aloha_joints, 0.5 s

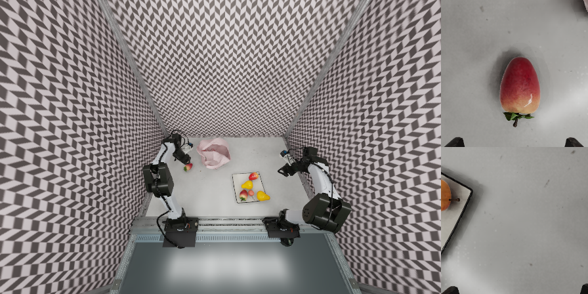R joints -22 80 67 -60 -23 -53, 297 -351 173, 41 27 -87, 57 -82 1, 80. L joints 6 108 91 -63 4 39, 395 331 124, 18 -7 -98, -55 -83 -4, 69. Camera -107 66 900, 63 0 -78, 0 -100 0
[0.103, 1.889, 1.585, -1.097, 0.072, 0.679, 0.74, -0.382, 1.389, 1.174, -1.053, -0.406, -0.932, 0.87]

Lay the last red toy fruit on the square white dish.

[0.112, 1.918, 1.587, -1.137, 0.096, 0.709, 0.75, -0.386, 1.399, 1.174, -1.081, -0.423, -0.941, 0.87]
